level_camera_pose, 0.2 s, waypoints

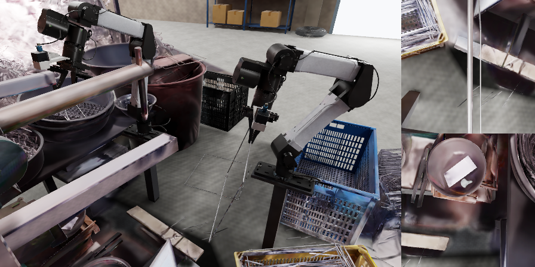R -428 297 756, -24 88 -42, -87 0 49, 95. L 148 400 622, -25 91 -34, -95 -17 25, 4. Camera 1013, 0 52 85, 100 0 0
R393574439476588458413500549095 L537600405475591466405483525004

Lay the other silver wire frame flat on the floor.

L534606413479592466407493536000
